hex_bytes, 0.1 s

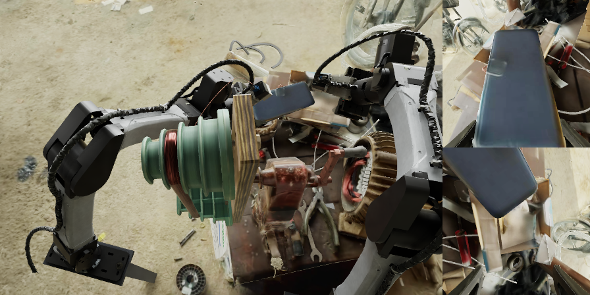R 310 605 465, -13 84 53, 26 -48 83, 74. L 101 664 466, 79 49 36, 31 20 -93, 87. Camera 790, 0 89 46, 100 0 0

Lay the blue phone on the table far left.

80775F7E68188168F8A4F7CA7C87D186D7EA77F810
